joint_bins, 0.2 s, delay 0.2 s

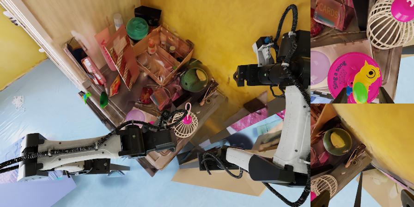R joints -12 76 98 -84 -7 -12, 272 -346 314, 49 3 -87, 4 -100 -1, 94. L joints -81 87 71 -53 -20 -42, 108 -16 160, 39 -28 -88, -58 -81 0, 40. Camera -35 -1 849, 36 -1 -93, -3 -100 0

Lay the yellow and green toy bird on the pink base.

128 128 128 128 128 128 255 128 128 127 128 128 128 0
